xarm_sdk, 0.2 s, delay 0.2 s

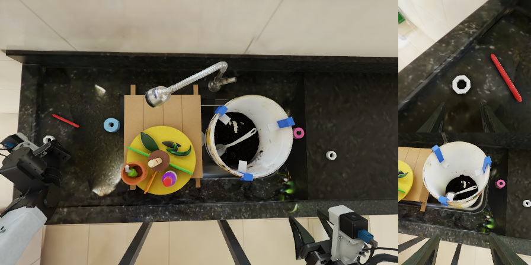R 300 -280 269, 61 13 -78, 14 -99 -5, 68. L 467 435 44, 53 47 -71, 67 -74 0, 47. Camera 459 -10 692, 8 -7 -99, -1 -100 6
right.set_servo_cartesian([300.4, -279.8, 269.1, -176.6, -38.2, 6.2])
right.set_gripper_position(630)
left.set_servo_cartesian([466.6, 434.7, 44.1, 179.7, -44.8, 42.1])
left.set_gripper_position(436)

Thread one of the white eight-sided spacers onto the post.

right.set_servo_cartesian([291.6, -308.3, 261.4, -178.9, -35.5, 1.6])
right.set_gripper_position(625)
left.set_servo_cartesian([467.6, 437.4, 45.2, 180.0, -45.3, 42.2])
left.set_gripper_position(441)
